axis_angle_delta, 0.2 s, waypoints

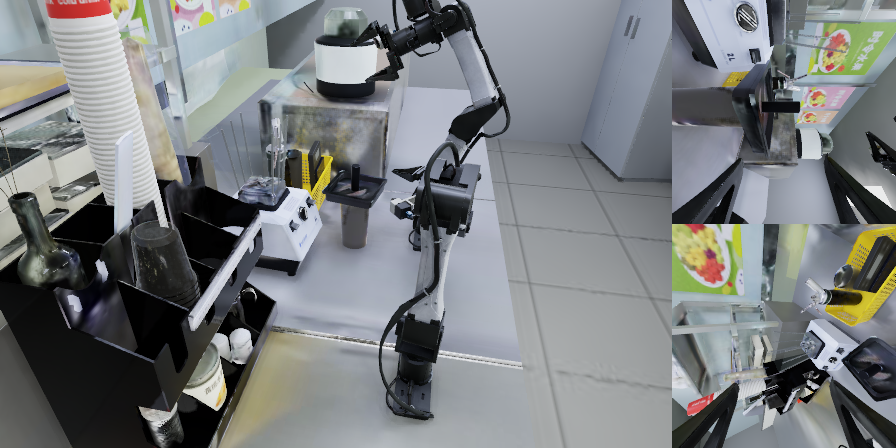R 207 -265 493, 88 15 -44, -42 -18 -89, 92. L 91 -139 217, 91 -42 1, 0 1 100, 79. Camera 21 929 777, 18 -83 -54, -98 -21 0

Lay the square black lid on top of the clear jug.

right position: 0.7 -0.2 -0.3; rotation: 0.17 0.98 0.03 1.0
left position: -0.4 -0.3 -0.8; rotation: 0.92 0.06 0.39 1.3; gripper: 7.8
